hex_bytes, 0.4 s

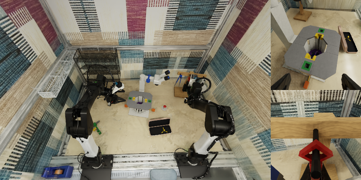R 425 685 636, 18 21 96, 98 0 -19, 14. L -92 657 485, 86 49 12, 13 0 -99, 80. Camera 884, -1 77 63, 100 1 0

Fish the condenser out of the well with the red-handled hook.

8137DD632800800800F71800800800800800800235
